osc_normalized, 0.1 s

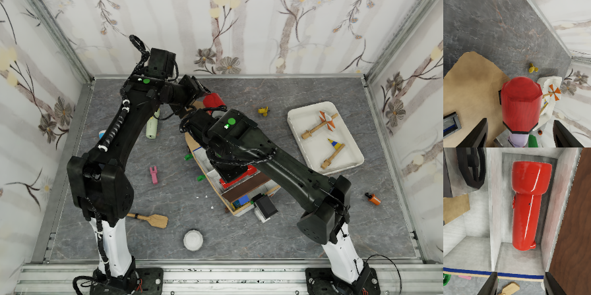R 278 25 155, 5 0 -100, -82 -57 -5, 45. L 499 100 191, 39 -58 -71, 32 -64 70, 69. Camera 2 36 858, 45 0 -89, 0 -100 0

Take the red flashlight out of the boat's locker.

[0.002, 0.000, -0.019, 0.001, 0.002, -0.009, 0.11, 0.000, 0.000, 0.000, 0.000, 0.000, 0.000, -0.39]
